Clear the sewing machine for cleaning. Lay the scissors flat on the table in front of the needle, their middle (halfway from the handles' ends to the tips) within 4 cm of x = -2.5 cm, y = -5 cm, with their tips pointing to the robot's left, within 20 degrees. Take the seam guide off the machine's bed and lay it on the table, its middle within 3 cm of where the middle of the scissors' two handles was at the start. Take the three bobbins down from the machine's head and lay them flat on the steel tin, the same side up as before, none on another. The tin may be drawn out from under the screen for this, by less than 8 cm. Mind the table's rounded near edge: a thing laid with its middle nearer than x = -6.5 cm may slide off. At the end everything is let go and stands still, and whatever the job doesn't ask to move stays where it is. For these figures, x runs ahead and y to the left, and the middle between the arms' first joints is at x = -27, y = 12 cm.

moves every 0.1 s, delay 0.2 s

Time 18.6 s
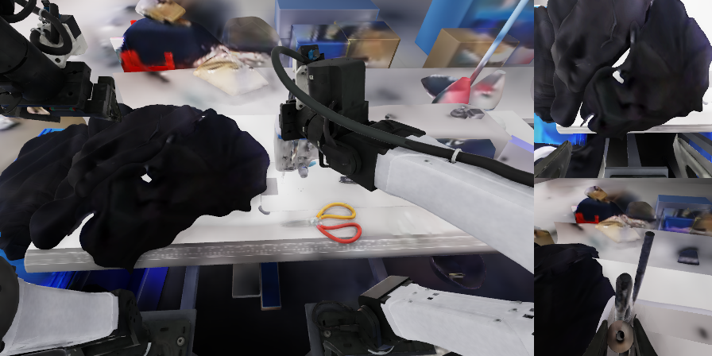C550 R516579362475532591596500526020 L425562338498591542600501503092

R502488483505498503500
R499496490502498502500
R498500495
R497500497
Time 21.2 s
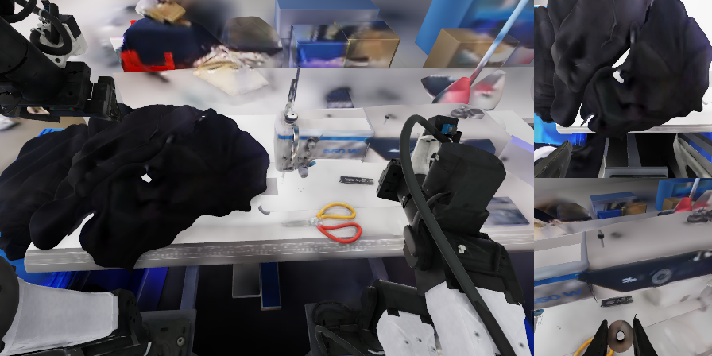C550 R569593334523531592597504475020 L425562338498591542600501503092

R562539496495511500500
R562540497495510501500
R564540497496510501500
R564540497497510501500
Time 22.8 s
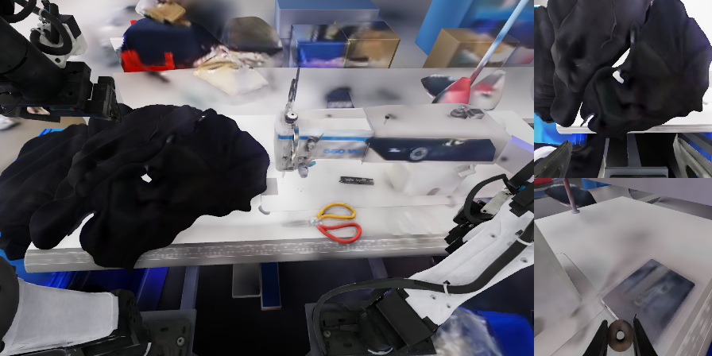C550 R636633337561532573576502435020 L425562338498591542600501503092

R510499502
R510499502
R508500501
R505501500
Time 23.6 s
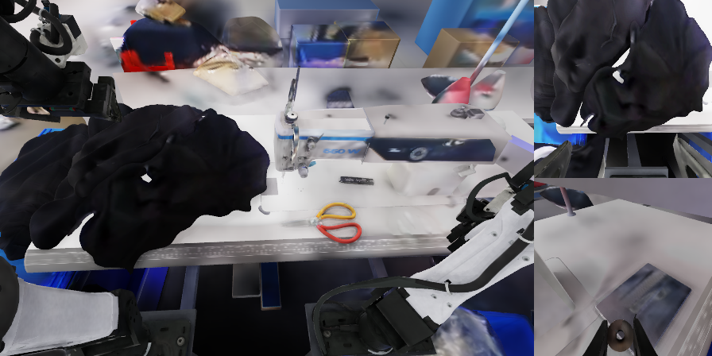C550 R639633338562531572575501434020 L425562338498591542600501503092

R504504503
R507508506
R508511509
R508512510
R507510511
R506511511
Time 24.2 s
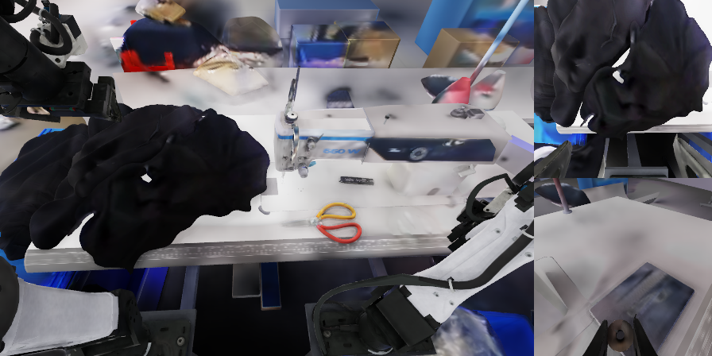C550 R641636339563531571575501434020 L425562338498591542600501503092

R504508508
R502507506
R500505504
R500506504
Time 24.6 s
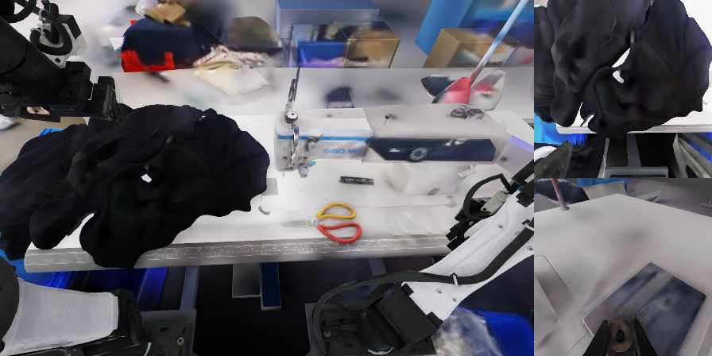C550 R644639342563531571575501434020 L425562338498591542600501503092

R499504503
R498502503
R498501502
R498500502
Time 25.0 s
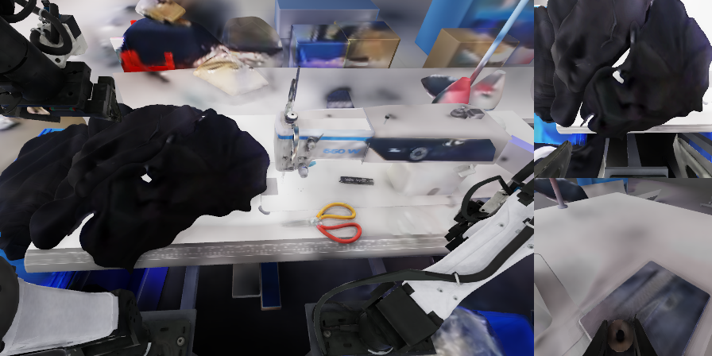C550 R644641342563531571575500434020 L425562338498591542600501503092

R498501502
R498501502
R498501502
R498501501
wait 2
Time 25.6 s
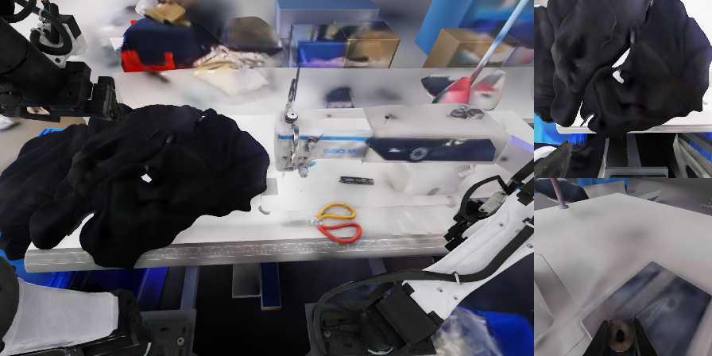C550 R644641343563531572575500434020 L425562338498591542600501503092

hold
R499501500500500501521
R499501500500500501521
R499500500500500501512
hold
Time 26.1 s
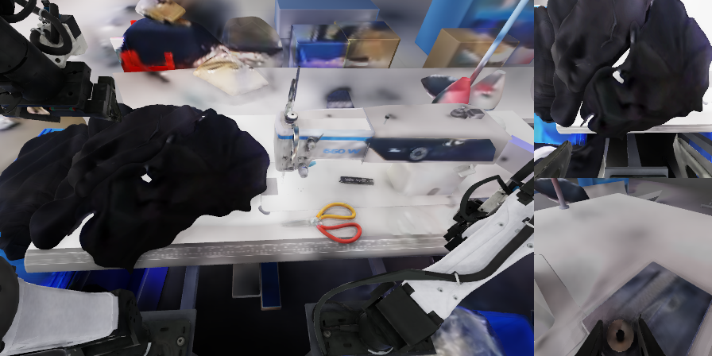C550 R644641343563531572575500434040 L425562338498591542600501503092

hold
hold
R498494498501501499500
R496487496
R490475489502501496500
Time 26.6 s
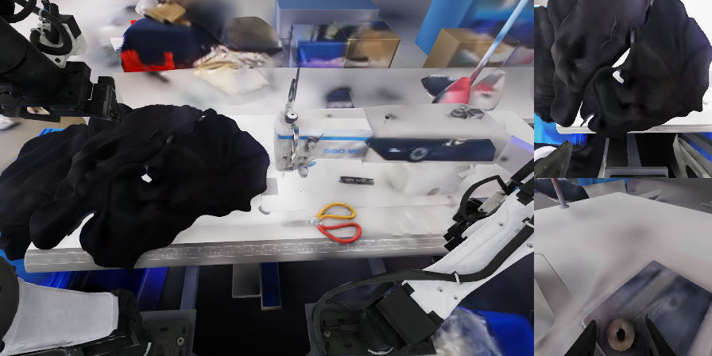C550 R644641343562531572575501434040 L425562338498591542600501503092

R484462482503502494500
R470451481503499494500
R459446481502497495500
R447446485500493497500
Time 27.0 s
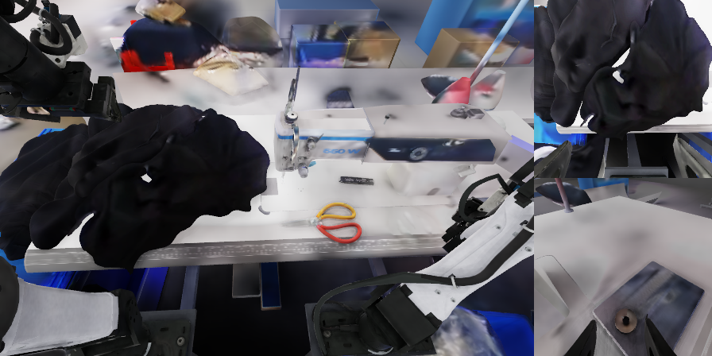C550 R639635340563530572575501434040 L425562338498591542600501503092

R439446491500489498500
R434446496500486498500
R433446497500485497500
R433447497501485496500
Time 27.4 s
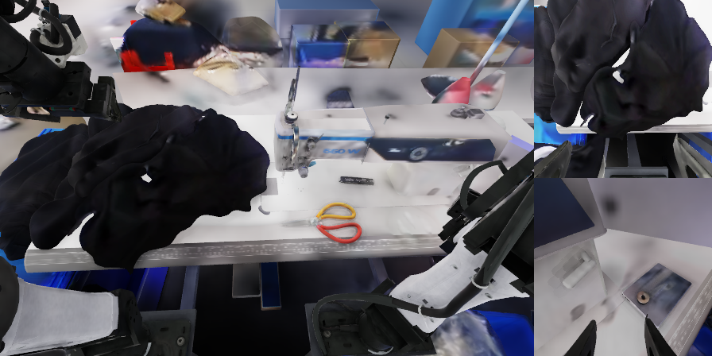C550 R622620335558533575579502438040 L425562338498591542600501503092

R434449497501485496500
R435449499501485496500
R438443501502486495500
R439441502504486494500
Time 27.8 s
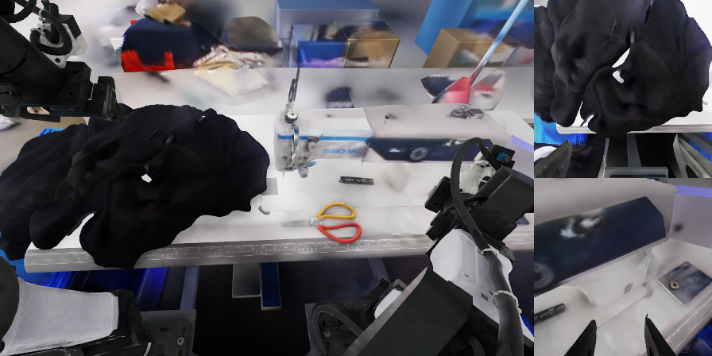C550 R597607333542538582588503453040 L425562338498591542600501503092

R440446501505488496500
R439456501504488498500
R439460501504489498500
R440463501505490499500
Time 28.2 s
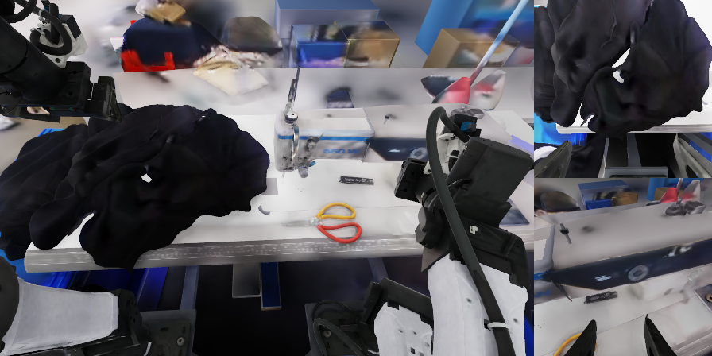C550 R568591334518538591598501480040 L425562338498591542600501503092

R442466502506492499500
R445469504505493500505
R446474506503494500505
R450476510503495500500
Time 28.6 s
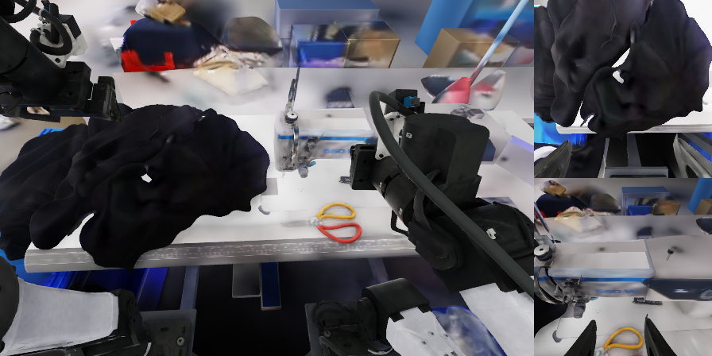C550 R541581335493536593600501507043 L425562338498591542600501503092

R453477514504495501500
R466485525504497502500
R477493534504498502500
R487502538
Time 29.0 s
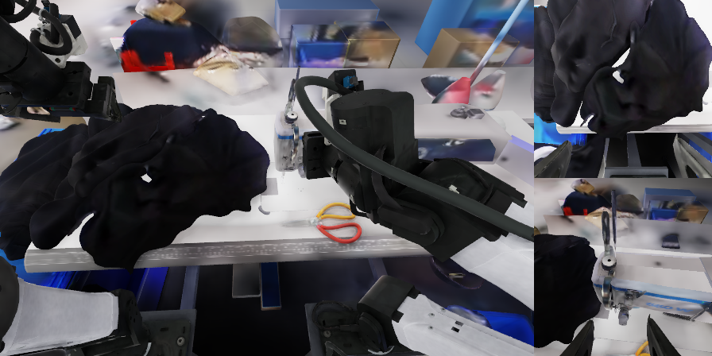C550 R522577340483535592598500518045 L425562338498591542600501503092

R492507539
R495507531
R496506524500498498500
R498499513
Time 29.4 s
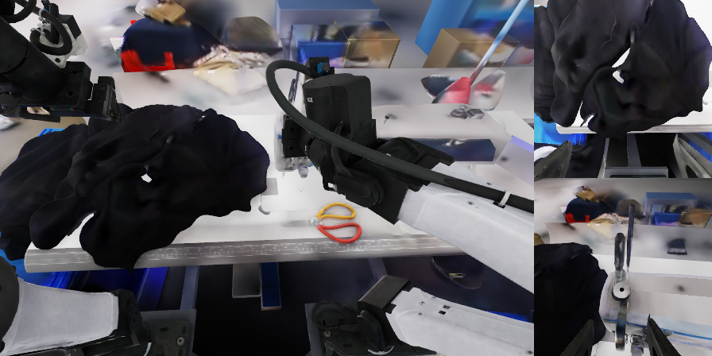C550 R517581353484535592599501517045 L425562338498591542600501503092

R500495507
R502490504
R502489504503499501500
R502489504503499501500
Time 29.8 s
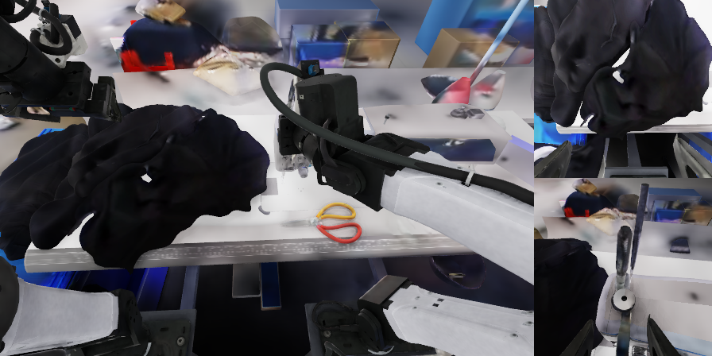C550 R516583355483536592598500518045 L425562338498591542600501503092

R501491503
R500492501
R501495500
R501497500
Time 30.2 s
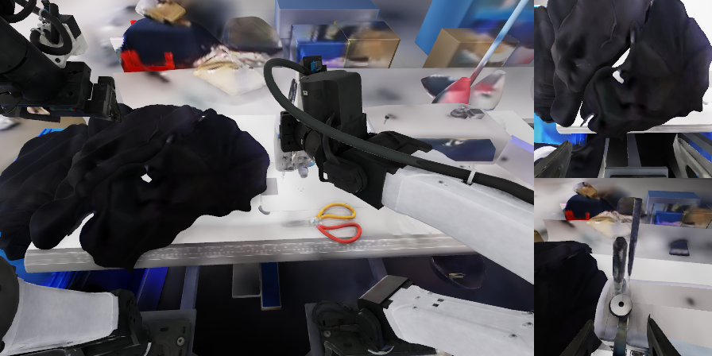C550 R517581356482535592598500519045 L425562338498591542600501503092

R501498500
R501498499
R501498499
hold
hold
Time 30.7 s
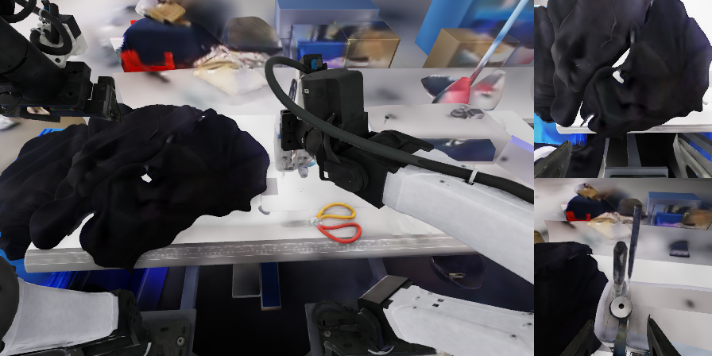C550 R517581356482534592598500519045 L425562338498591542600501503092

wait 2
R499506506
R498512512
R497516513
R497521511496500497500
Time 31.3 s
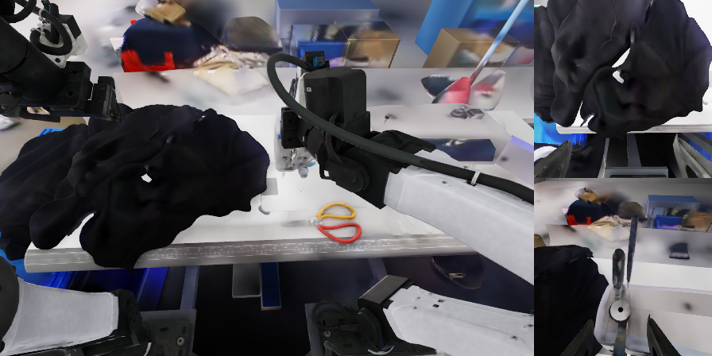C550 R517579357482531593598501518045 L425562338498591542600501503092

R497519508496499497500
R498515508496499498500
R497513508497499498500
R496510509
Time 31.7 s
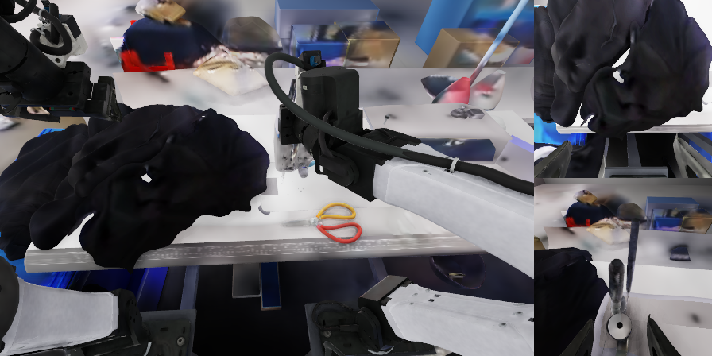C550 R517582361483532593598501518045 L425562338498591542600501503092

R497507507
R498505504
R498504502
R498504502
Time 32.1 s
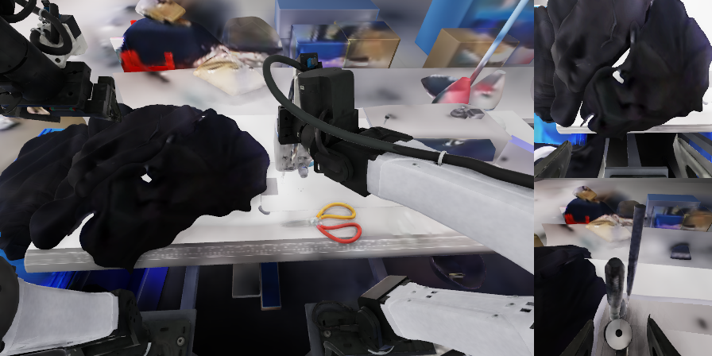C550 R516583363482533593598501518045 L425562338498591542600501503092

R498504502
R498504502
R498504502
R499502501
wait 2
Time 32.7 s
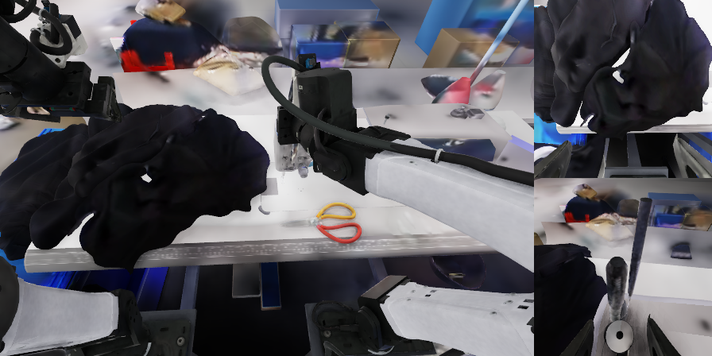C550 R516584364482534592598500519045 L425562338498591542600501503092

hold
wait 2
R500501500500500500495
R500501500500500500495
R500501500500500500491
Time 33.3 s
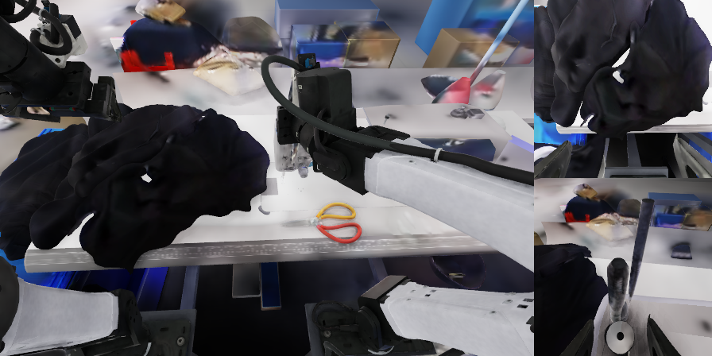C550 R516584364482534592598500519043 L425562338498591542600501503092

R500501500500500500491
R500501500500500500491
R500501500499500500491
R500501500499500500491
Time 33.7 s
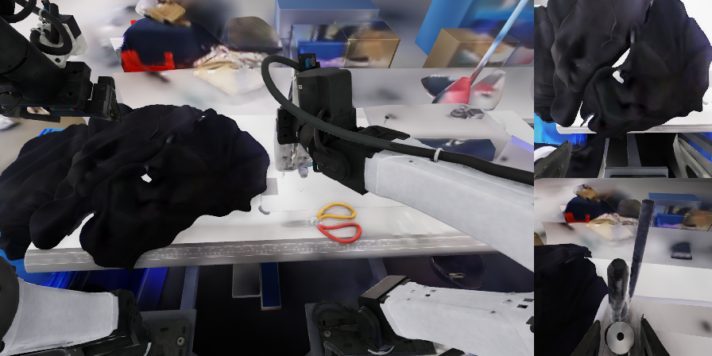C550 R516584364482533593598500519030 L425562338498591542600501503092

R500501500500500500491
R500500499500500500491
R500500499500501500491
R500500499500501500495
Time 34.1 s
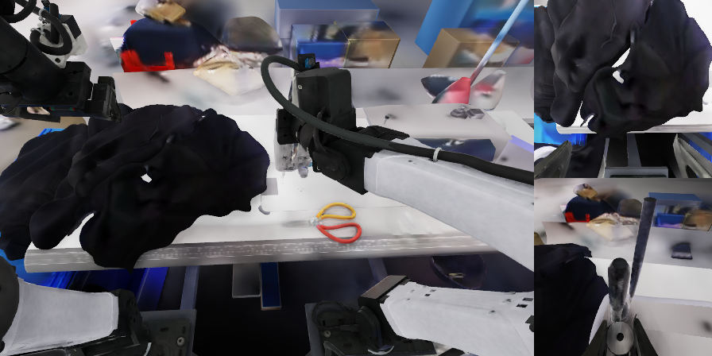C550 R516584364482534592598500519021 L425562338498591542600501503092

R500500499500500500495
R500495499501500501495
R500489499502500501506
R500484498504500502500
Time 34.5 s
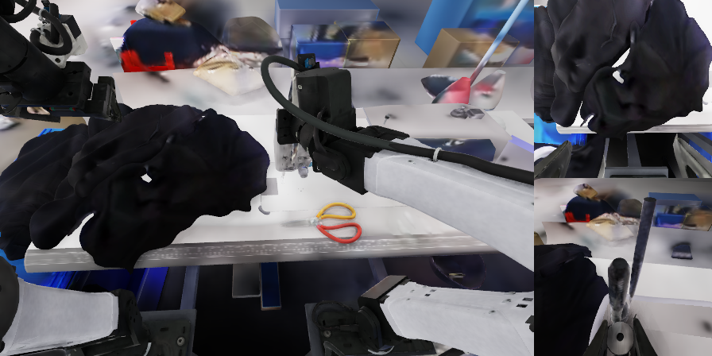C550 R516584364482534592598500519020 L425562338498591542600501503092

R500478497505500503500
R503478489506499504500
R505478481507498505500
R505483479507498504500
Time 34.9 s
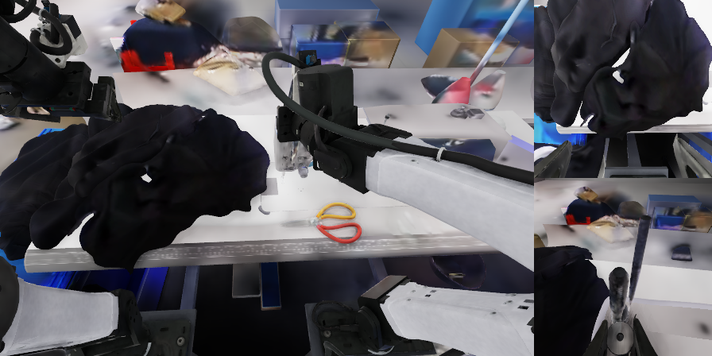C550 R516580363482531593598501519020 L425562338498591542600501503092

R505496480504498502500
R501510486
R499513491
R498513494
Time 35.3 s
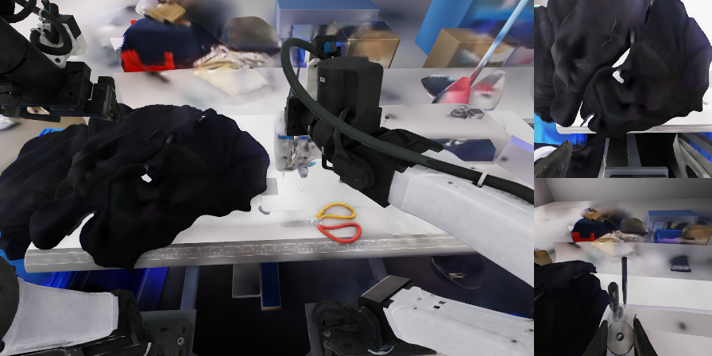C550 R518573359480522596598505520020 L425562338498591542600501503092

R498513495
R498512495
R499508496
R500503498
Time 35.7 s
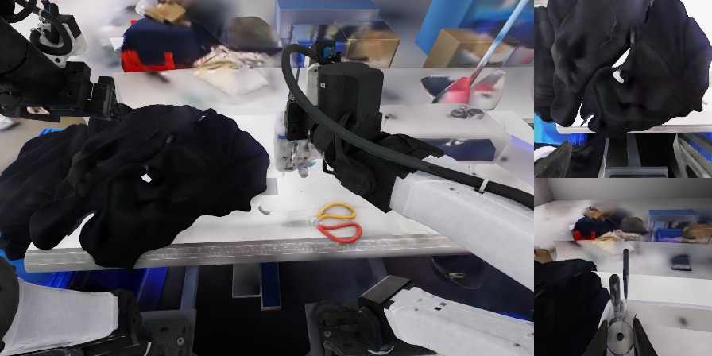C550 R518574358479523595598504520020 L425562338498591542600501503092

hold
hold
hold
hold
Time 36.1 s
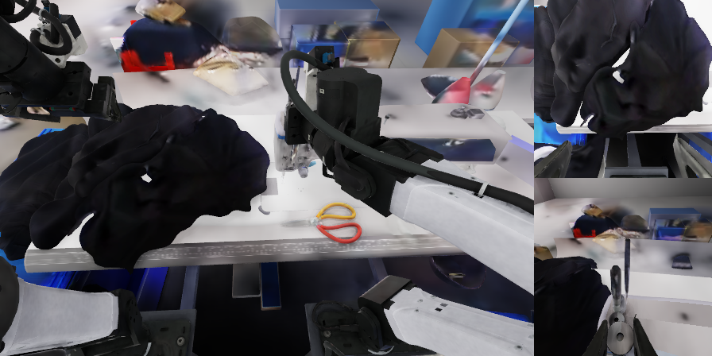C550 R518576357479523595598504521020 L425562338498591542600501503092

hold
R507500490
R514500480
R529501466499502500500
R540502459499504500500
R553512466498510500500
R561521476498515500500
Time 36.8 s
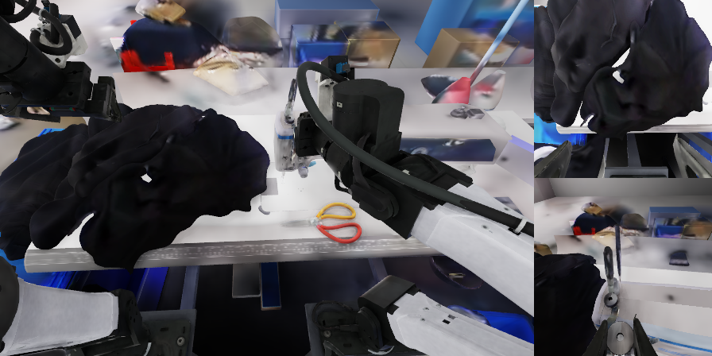C550 R525577346480525595598504520020 L425562338498591542600501503092

R566532484495519499500
R566539486493520499500
R565537486494519499500
R564537486494518499500
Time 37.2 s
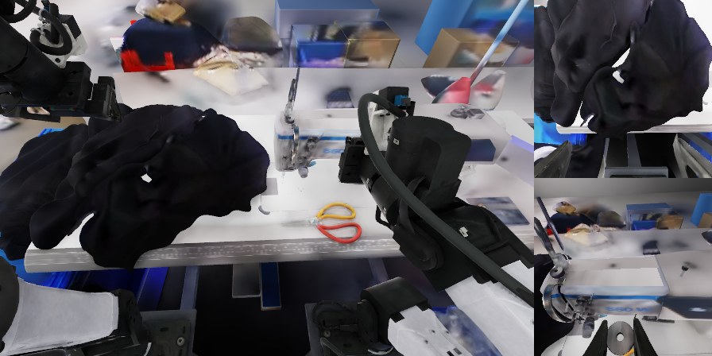C550 R546583339499526597600504500020 L425562338498591542600501503092

R563536487494515499500
R560535489494513499500
R559532491496509499500
R559534494496507500500
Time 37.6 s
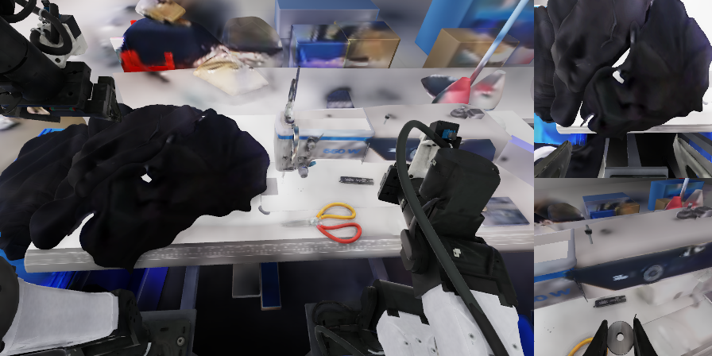C550 R575595333531530590594502467020 L425562338498591542600501503092

R560537495496506502500
R559536496497505503500
R561535496498505503500
R563535495498506503500
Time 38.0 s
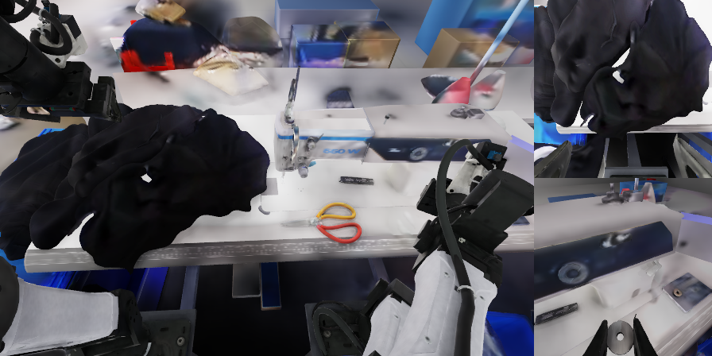C550 R600604331546529584588499452020 L425562338498591542600501503092

R564535494498507504500
R568530495500509503500
R574518497502509500500
R576517497502510499500
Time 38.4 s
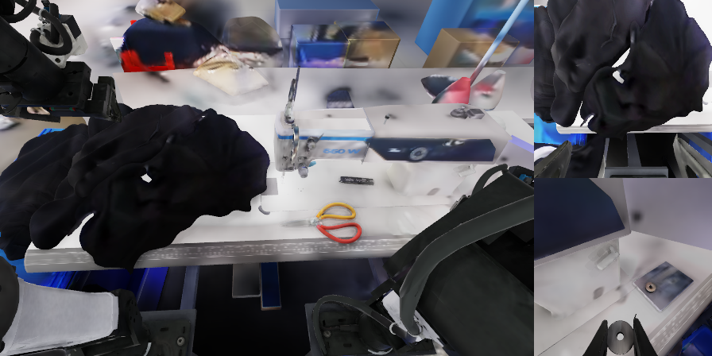C550 R621618329553533578582500443020 L425562338498591542600501503092

R565521500502509500500
R555525504501507500500
R542529507501506501500
R534531509501505501500
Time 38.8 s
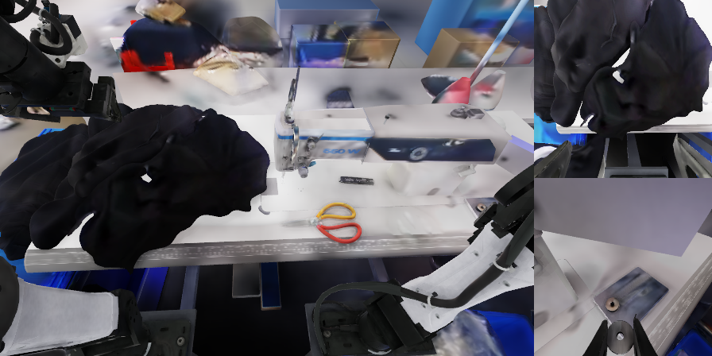C550 R639624330559531574578500437020 L425562338498591542600501503092

R526527508501504501500
R521523507501503501500
R517517508
R515514508
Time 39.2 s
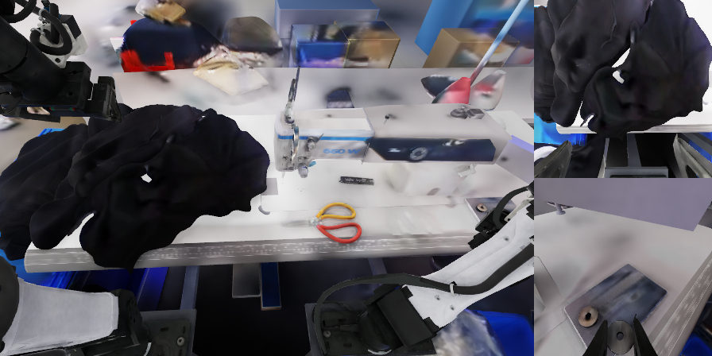C550 R648635332562531572576500435020 L425562338498591542600501503092

R513512507
R512511505
R511509504
R510509503
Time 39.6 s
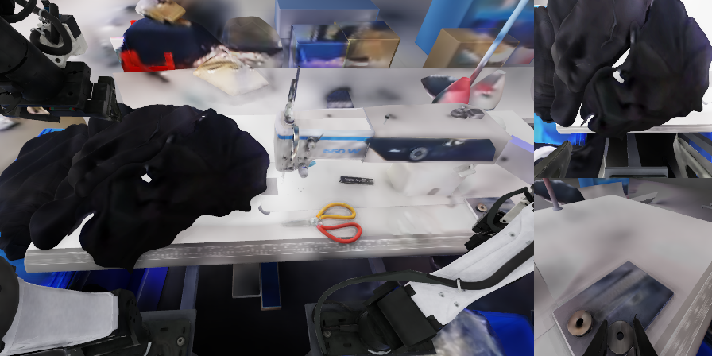C550 R650639334561531573576500435020 L425562338498591542600501503092

R509506502
R508505502
R508503502
R508503502
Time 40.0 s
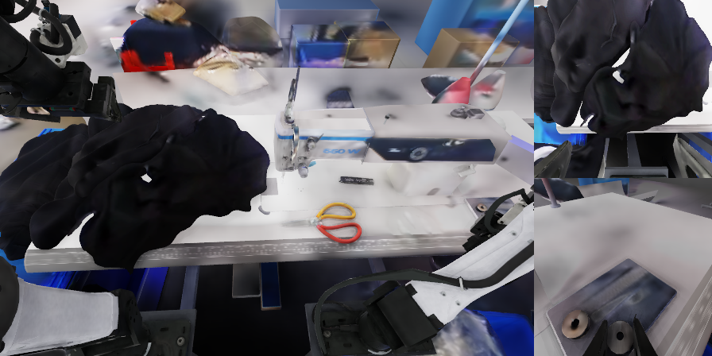C550 R650640335562531573576500435020 L425562338498591542600501503092

R508503502
R508503502
R506502501
R504502500
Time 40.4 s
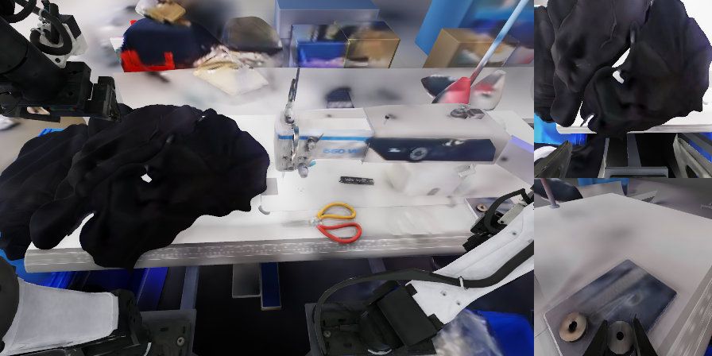C550 R651641335562530572576500435020 L425562338498591542600501503092

R502502500
hold
hold
hold
